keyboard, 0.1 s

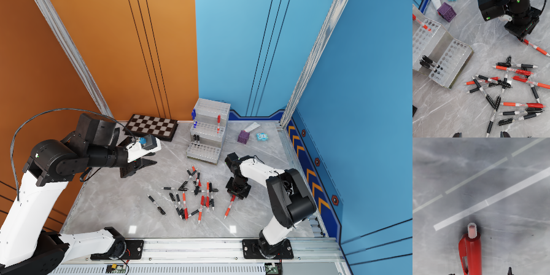R 141 846 344, -3 99 -12, 87 -3 -49, 36. L -170 473 314, 63 68 39, 26 29 -92, 28. Camera 878, 0 76 65, 100 0 0

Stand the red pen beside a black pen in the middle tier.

R> f4
